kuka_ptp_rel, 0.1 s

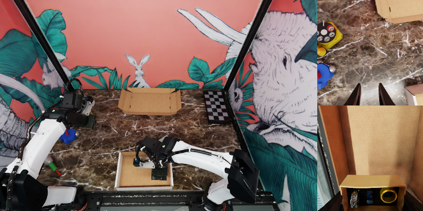R joints 62 83 61 -58 -3 -26, 123 -57 96, 2 15 -99, 100 -3 1, 75. L joints -4 77 72 -54 2 4, 330 269 194, 49 -8 -87, -17 -98 0, 29. Camera -126 -58 870, 64 -1 -77, -1 -100 0

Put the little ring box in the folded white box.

R: PTP_REL {A1 0.01, A2 0.10, A3 -0.01, A4 0.07, A5 0.03, A6 0.06}
R: GRIP(64.0)
L: GRIP(30.0)
